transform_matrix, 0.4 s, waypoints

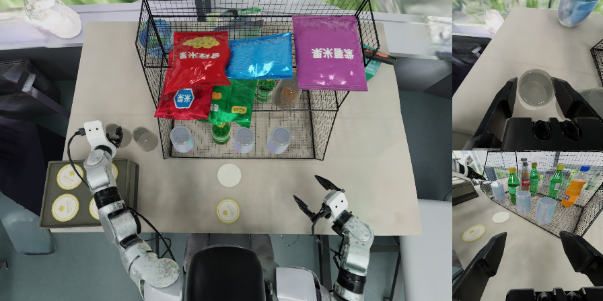R 215 -230 116, 73 59 -34, 62 -78 -1, 82. L 425 365 80, 81 13 -57, 16 -99 1, 52. Camera 136 -3 843, 26 0 -96, -3 -100 -1
right matrix: 0.274 0.621 0.735 0.215 0.203 -0.784 0.586 -0.230 0.940 -0.011 -0.340 0.116; gripper: 0.082
left matrix: 0.557 0.162 0.815 0.425 0.102 -0.987 0.126 0.365 0.824 0.013 -0.566 0.080; gripper: 0.052

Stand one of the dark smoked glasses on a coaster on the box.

right matrix: 0.271 0.621 0.735 0.215 0.203 -0.784 0.587 -0.230 0.941 -0.010 -0.338 0.117
left matrix: 0.566 0.154 0.810 0.425 0.091 -0.988 0.124 0.363 0.820 0.004 -0.573 0.078; gripper: 0.066
